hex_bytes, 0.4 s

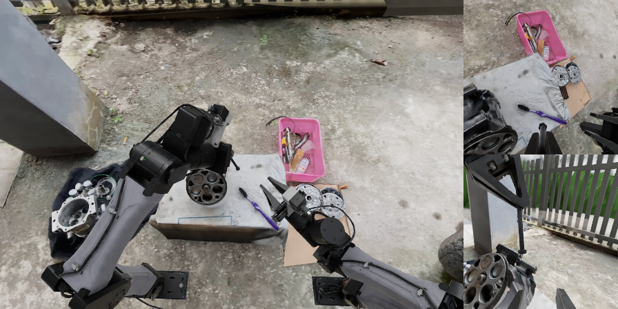R 88 602 210, -67 -15 73, 74 -11 66, 28. L -17 529 270, 52 74 42, 83 -32 -46, 7. Camera 1106, -2 89 45, 100 2 0

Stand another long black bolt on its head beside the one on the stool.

422B3C6F158C59F8A8B118A632165BA8AA456F9FE8
